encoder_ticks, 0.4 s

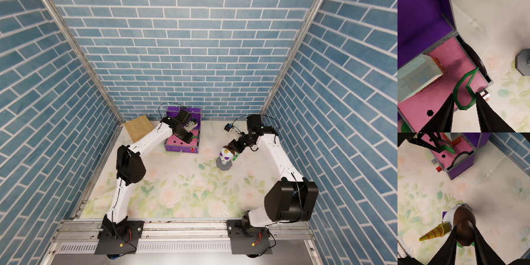R joints -1 90 82 -60 -24 -45, 358 -246 194, 35 40 -85, 74 -67 -1, 28. L joints -33 133 127 -59 4 5, 459 -7 125, 32 -29 -90, -63 -77 3, 36. Camera -54 -58 801, 64 -1 -77, -1 -100 1
2034,3070,2977,1367,1779,1534,28,1676,3565,3497,1381,2094,2106,36

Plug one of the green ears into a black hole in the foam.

2034,3070,2977,1367,1779,1534,18,1676,3545,3436,1420,2090,2106,25
